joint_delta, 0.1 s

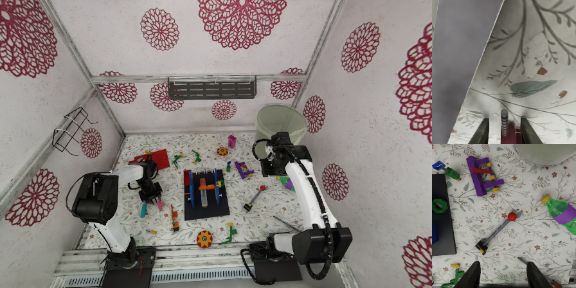R joints 0 76 80 -76 -1 1, 273 -301 237, 32 0 -95, 0 -100 0, 49. L joints -7 105 58 -53 7 -38, 254 249 16, -17 -11 -98, 51 -86 0, 30. Camera -116 -46 884, 65 -3 -76, -4 -100 0

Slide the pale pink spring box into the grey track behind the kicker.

R500500500500500500501 L500500500501500498496
